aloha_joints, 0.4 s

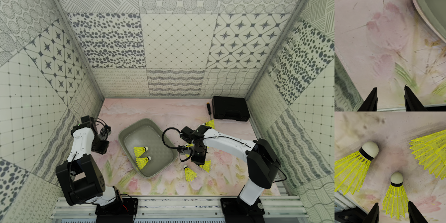R joints 45 100 73 -70 3 -25, 204 -113 82, -7 -13 -99, 94 -33 -2, 41. L joints 24 84 63 -62 -1 39, 248 420 108, 8 6 -100, -25 -96 -8, 37. Camera -106 62 878, 63 0 -77, 0 -100 0
[0.418, 1.471, 1.106, -1.088, -0.020, 0.677, 0.41, 0.791, 1.746, 1.270, -1.221, 0.053, -0.443, 0.45]

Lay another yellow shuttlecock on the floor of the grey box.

[0.418, 1.471, 1.106, -1.088, -0.020, 0.677, 0.41, 0.784, 1.712, 1.263, -1.238, 0.072, -0.428, 0.45]
